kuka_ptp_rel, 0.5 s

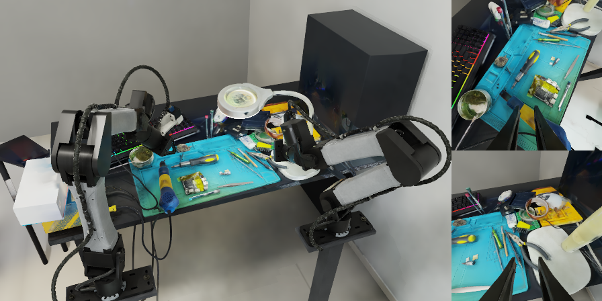R joints 23 53 14 8 26 19, 288 -266 113, 88 -10 -47, -15 -99 -7, 35. L joints -25 94 66 -27 20 28, 351 82 138, 34 -53 -77, -85 -52 -2, 23. Camera -601 208 854, 76 -24 -61, -31 -95 0

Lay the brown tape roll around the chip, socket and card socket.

R: PTP_REL {A1 -6.19, A2 25.64, A3 5.33, A4 20.88, A5 -9.27, A6 -2.30}
R: GRIP(35.4)
L: PTP_REL {A1 0.10, A2 -0.02, A3 0.05, A4 -0.14, A5 0.12, A6 0.17}
L: GRIP(23.8)
